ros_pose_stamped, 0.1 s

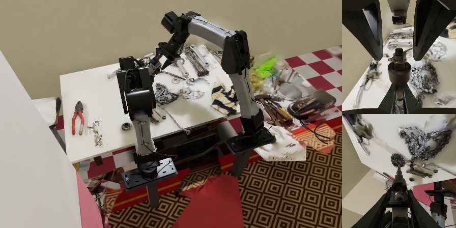R 404 46 194, 7 58 -81, -83 -41 -37, 45. L 407 86 139, 56 -69 -45, -83 -42 -37, 15. Camera -441 303 856, 62 -23 -75, -35 -94 0
right_pose: {position: {x: 0.4042, y: 0.0458, z: 0.1940}, orientation: {x: -0.833, y: 0.460, z: 0.116, w: 0.286}}
right_gripper: {position: 0.0450}
left_pose: {position: {x: 0.4074, y: 0.0858, z: 0.1385}, orientation: {x: 0.672, y: -0.525, z: 0.508, w: 0.118}}
left_gripper: {position: 0.0149}

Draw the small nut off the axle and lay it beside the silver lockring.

right_pose: {position: {x: 0.4042, y: 0.0459, z: 0.1935}, orientation: {x: -0.833, y: 0.461, z: 0.118, w: 0.282}}
right_gripper: {position: 0.0000}
left_pose: {position: {x: 0.4076, y: 0.0864, z: 0.1384}, orientation: {x: 0.672, y: -0.526, z: 0.509, w: 0.116}}
left_gripper: {position: 0.0000}
